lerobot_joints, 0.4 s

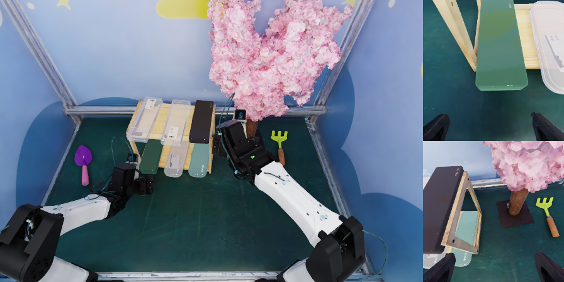R joints 33 86 79 -33 28 25, 396 -145 263, 82 -4 -57, -8 -100 -5, 92. L joints -20 89 37 9 -11 -10, 374 206 61, 75 -6 -66, -8 -100 0, 92. Camera -112 -62 890, 63 -1 -78, -1 -100 1
{"right_j1.pos": 32.6, "right_j2.pos": 85.6, "right_j3.pos": 79.0, "right_j4.pos": -33.5, "right_j5.pos": 28.2, "right_j6.pos": 25.3, "right_grip.pos": 100, "left_j1.pos": -19.6, "left_j2.pos": 88.6, "left_j3.pos": 36.6, "left_j4.pos": 9.2, "left_j5.pos": -11.3, "left_j6.pos": -10.2, "left_grip.pos": 100}

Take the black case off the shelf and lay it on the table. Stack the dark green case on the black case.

{"right_j1.pos": 39.1, "right_j2.pos": 98.0, "right_j3.pos": 99.2, "right_j4.pos": -46.2, "right_j5.pos": 34.5, "right_j6.pos": 31.3, "right_grip.pos": 100, "left_j1.pos": -21.4, "left_j2.pos": 89.9, "left_j3.pos": 40.6, "left_j4.pos": 5.0, "left_j5.pos": -12.6, "left_j6.pos": -12.0, "left_grip.pos": 100}
